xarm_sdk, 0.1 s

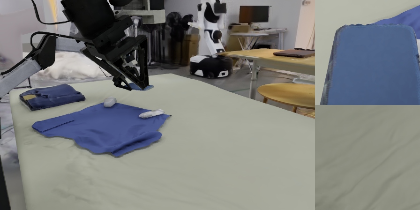R 276 -392 316, 50 1 -87, 3 -100 0, 92. L 607 290 120, 43 -70 -57, -90 -41 -16, 76. Camera 103 -792 402, 48 83 -30, 87 -50 0
right.set_servo_cartesian([276.0, -392.2, 316.5, 179.8, -30.0, 1.7])
right.set_gripper_position(850)
left.set_servo_cartesian([606.7, 289.7, 119.5, -164.4, -53.9, -77.9])
left.set_gripper_position(704)

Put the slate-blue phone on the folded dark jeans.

right.set_servo_cartesian([276.1, -392.1, 316.6, 179.8, -30.0, 1.7])
left.set_servo_cartesian([601.4, 294.7, 121.8, -164.0, -54.0, -76.7])
left.set_gripper_position(651)
